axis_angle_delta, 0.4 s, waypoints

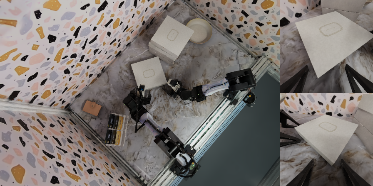R 373 -15 34, 90 10 -43, 11 -99 0, 66. L 478 117 29, 32 -74 -59, -91 -41 2, 91. Camera 367 282 1164, 10 -13 -99, -79 -62 0

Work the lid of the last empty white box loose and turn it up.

right position: 1.2 1.0 -0.4; rotation: 0.24 0.54 0.81 1.1; gripper: 6.6
left position: -0.7 -1.8 0.1; rotation: -0.77 -0.28 -0.58 1.0; gripper: 9.2
